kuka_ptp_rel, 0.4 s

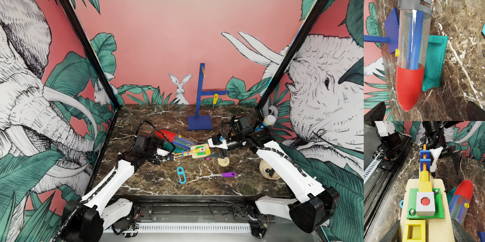R joints 24 74 69 -52 -55 -65, 212 -61 273, -4 88 -48, 97 16 21, 56. L joints -18 63 41 -24 15 86, 281 159 150, 54 -47 -70, -71 18 -68, 92. Camera -106 52 886, 62 0 -78, 0 -100 0

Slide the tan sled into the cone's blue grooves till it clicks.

R: GRIP(14.5)
L: PTP_REL {A1 -4.03, A2 8.77, A3 3.54, A4 4.42, A5 -6.72, A6 1.52}
L: GRIP(93.1)
